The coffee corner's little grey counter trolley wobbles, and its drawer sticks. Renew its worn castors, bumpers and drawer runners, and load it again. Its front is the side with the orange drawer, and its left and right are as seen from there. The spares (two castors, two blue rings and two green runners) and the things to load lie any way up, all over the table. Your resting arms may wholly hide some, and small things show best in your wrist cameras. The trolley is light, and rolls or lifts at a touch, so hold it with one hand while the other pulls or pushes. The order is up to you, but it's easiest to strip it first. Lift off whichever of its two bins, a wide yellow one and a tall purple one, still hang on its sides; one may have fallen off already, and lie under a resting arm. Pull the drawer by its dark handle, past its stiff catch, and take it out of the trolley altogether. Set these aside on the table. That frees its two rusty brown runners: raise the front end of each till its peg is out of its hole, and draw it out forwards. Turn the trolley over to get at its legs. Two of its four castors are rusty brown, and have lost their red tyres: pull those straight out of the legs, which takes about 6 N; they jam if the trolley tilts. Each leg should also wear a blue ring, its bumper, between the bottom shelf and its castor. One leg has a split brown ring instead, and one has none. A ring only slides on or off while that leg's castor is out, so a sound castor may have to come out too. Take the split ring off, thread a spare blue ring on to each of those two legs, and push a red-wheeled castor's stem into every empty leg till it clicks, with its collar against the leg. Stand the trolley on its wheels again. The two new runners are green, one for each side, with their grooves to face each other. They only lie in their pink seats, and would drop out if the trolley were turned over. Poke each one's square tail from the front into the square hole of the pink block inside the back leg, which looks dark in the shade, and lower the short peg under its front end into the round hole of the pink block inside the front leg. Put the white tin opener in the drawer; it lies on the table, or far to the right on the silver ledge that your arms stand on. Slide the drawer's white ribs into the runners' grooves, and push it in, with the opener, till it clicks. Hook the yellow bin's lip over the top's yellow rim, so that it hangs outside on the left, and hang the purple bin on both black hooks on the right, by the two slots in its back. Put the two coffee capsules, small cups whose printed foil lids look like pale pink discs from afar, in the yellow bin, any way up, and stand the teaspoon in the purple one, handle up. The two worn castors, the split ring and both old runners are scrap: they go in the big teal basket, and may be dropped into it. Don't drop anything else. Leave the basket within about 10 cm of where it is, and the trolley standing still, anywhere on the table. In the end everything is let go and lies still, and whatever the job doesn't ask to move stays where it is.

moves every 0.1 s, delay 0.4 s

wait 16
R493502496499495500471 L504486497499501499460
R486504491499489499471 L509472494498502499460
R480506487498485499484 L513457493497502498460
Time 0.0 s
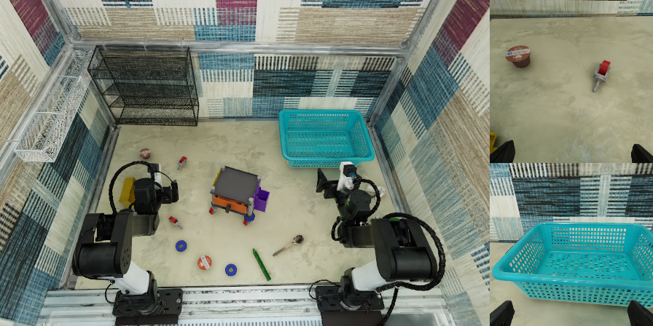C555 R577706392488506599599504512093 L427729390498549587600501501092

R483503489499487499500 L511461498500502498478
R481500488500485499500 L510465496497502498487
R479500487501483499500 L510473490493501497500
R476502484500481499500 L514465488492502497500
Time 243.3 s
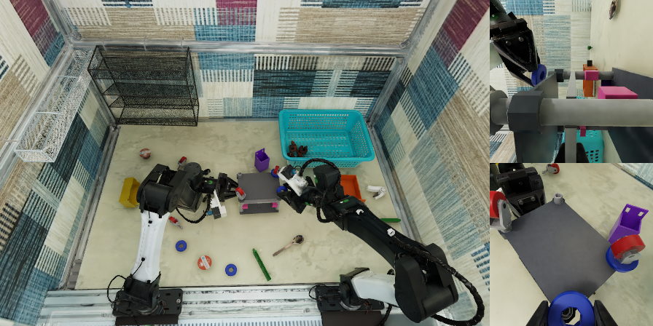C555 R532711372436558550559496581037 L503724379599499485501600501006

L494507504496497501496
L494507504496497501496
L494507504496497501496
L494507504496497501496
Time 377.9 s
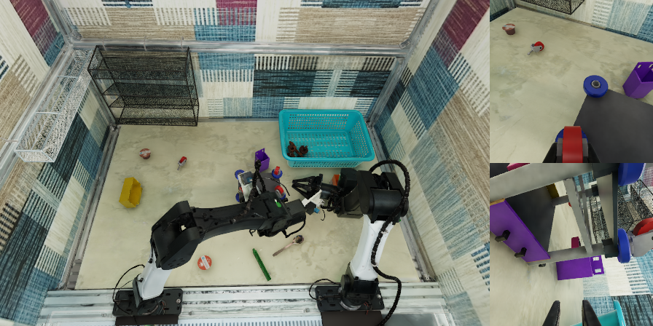C555 R545728390406511532498403526018 L500703366462549578589497545019

R489488495511489502500 L500502500
R490488495511489502500 L500502500
R489490495511489502500 L500502500
R488493495510489502500 L501502500
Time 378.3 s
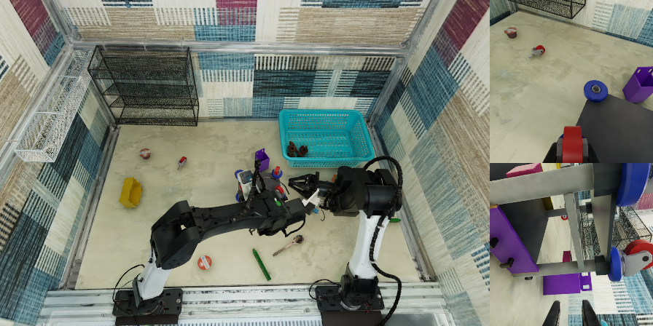C555 R541727390403505523498401515018 L500703366461548578589497546019

R491492494508491501500
R493492495506492501500 L501502500
R495493495504494501500 L501502500
R496493496504495501500
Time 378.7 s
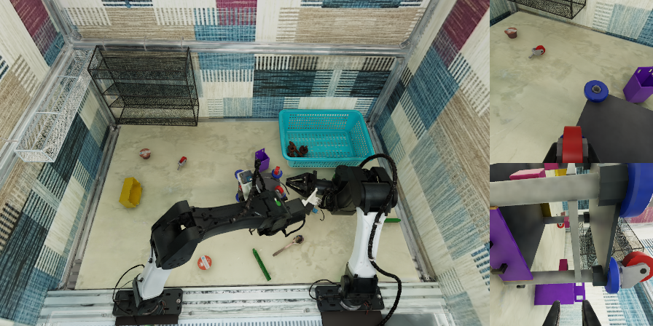C555 R539726390401502517499400507018 L500703366461548578589497546019

R497494496503496500500
R497494497503496500500
R497494498502497500500
R497495498
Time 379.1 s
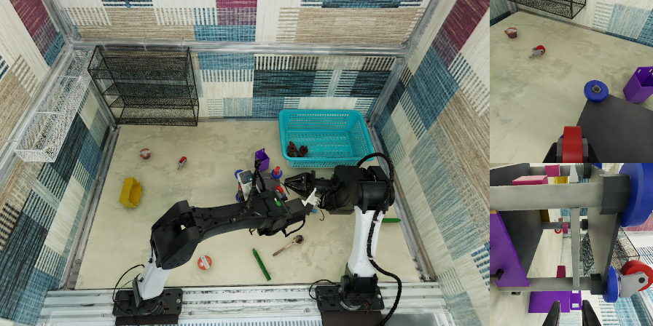C555 R538726390401501514500400504018 L500703366461548578589498546019

R499495499
R500496500
R501496501
R501496501
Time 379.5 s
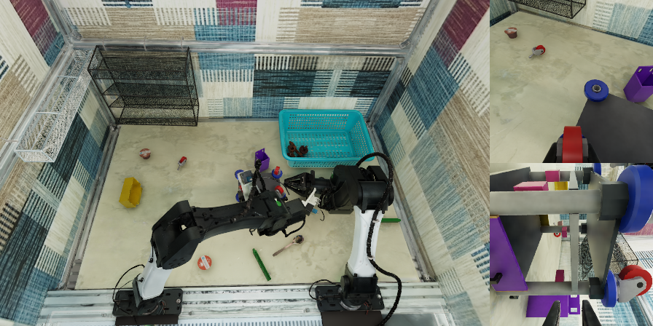C555 R537725389401501510500400503018 L500703366461548578589498546019

R501496501
R501497501
hold
hold
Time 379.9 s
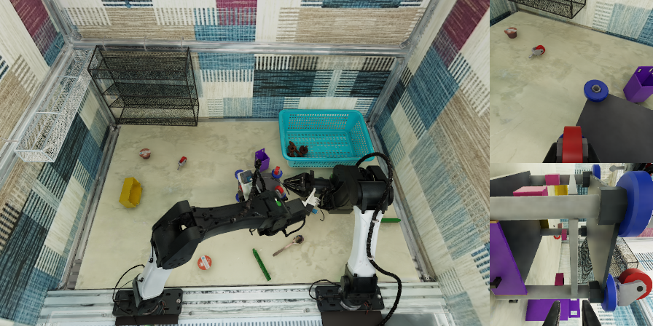C555 R537725388400501510500400503018 L500703366461548578589498546019

hold
R503502500
R505503500500499500500
R505503499
